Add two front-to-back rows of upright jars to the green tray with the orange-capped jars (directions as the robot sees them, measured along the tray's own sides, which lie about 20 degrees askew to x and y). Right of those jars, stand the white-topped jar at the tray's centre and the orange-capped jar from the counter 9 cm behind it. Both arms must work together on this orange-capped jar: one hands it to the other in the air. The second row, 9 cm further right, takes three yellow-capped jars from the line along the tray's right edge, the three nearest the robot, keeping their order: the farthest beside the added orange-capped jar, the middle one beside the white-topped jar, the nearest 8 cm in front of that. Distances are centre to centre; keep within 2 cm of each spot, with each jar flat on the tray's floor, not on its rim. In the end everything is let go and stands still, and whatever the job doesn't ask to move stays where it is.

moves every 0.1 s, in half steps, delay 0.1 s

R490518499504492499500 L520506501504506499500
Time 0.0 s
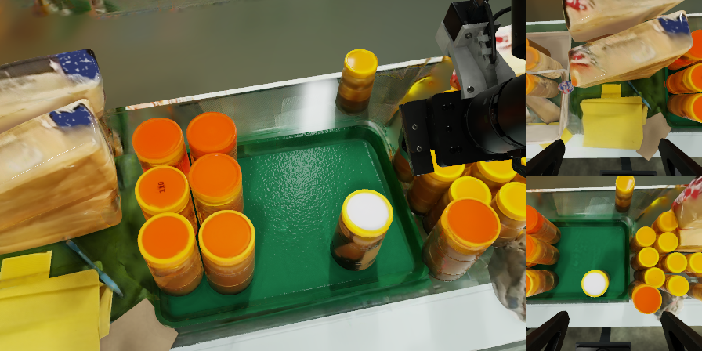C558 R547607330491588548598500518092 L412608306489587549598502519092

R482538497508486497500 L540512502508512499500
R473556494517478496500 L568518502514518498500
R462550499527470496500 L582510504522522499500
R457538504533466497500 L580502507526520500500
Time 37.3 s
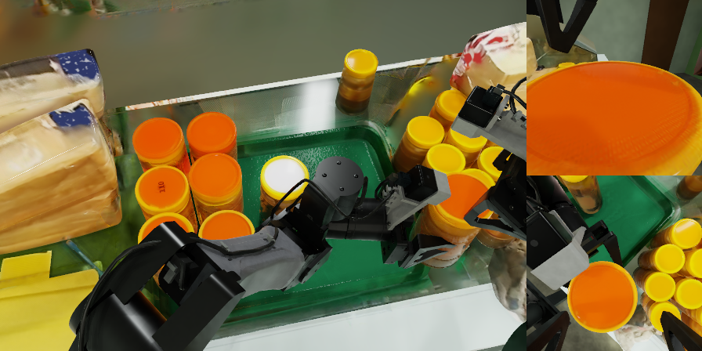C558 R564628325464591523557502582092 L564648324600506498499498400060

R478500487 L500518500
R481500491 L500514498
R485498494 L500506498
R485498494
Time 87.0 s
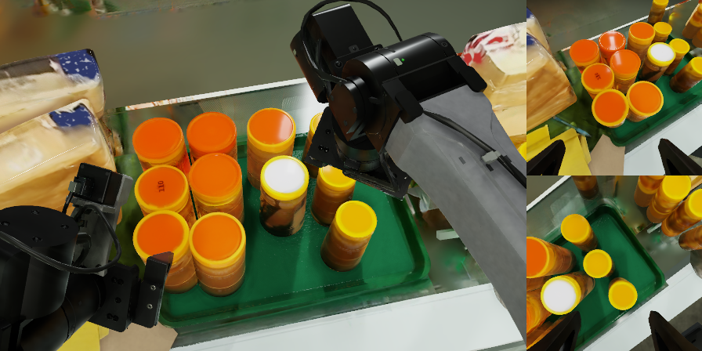C558 R529626335518591538590501457069 L462624306522566572596500471092

hold
hold
hold
hold
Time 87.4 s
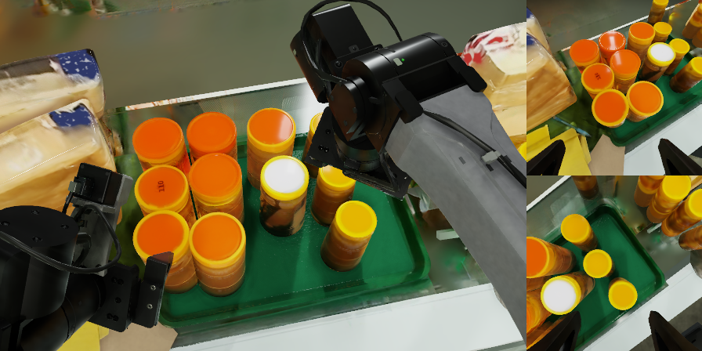C558 R529626335518591538590501457069 L462624306522566572596500471092

hold
hold
hold
hold
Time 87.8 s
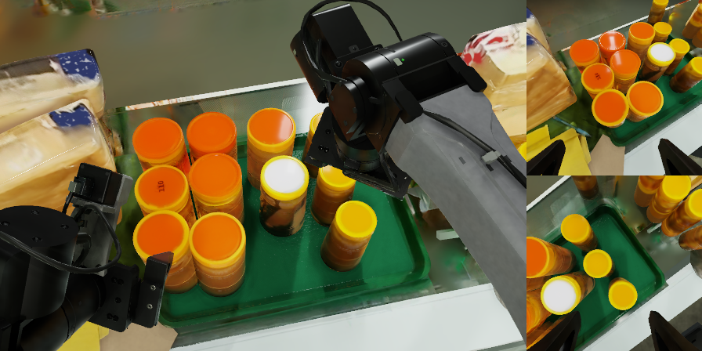C558 R529626335518591538590501457069 L462624306522566572596500471092

done
